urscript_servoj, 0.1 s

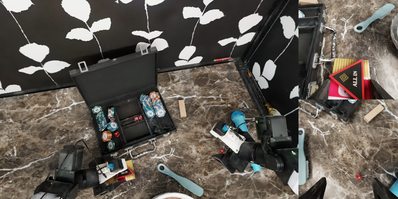R joints -6 86 57 -37 -23 -42, 340 -273 111, 41 35 -84, 64 -77 -1, 76. L joints -19 108 57 -10 43 54, 340 69 48, 12 -76 -64, -99 -13 -3, 64. Camera 211 -9 766, 47 -9 -88, -19 -98 0
servoj([-0.1038, 1.4930, 0.9867, -0.6538, -0.4045, -0.7243]) # right
rq_move(45) # right
servoj([-0.3247, 1.8878, 0.9941, -0.1696, 0.7444, 0.9366]) # left
rq_move(78) # left

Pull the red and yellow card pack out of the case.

servoj([-0.3232, 1.9013, 0.9504, -0.1142, 0.7578, 0.9393]) # left
rq_move(117) # left
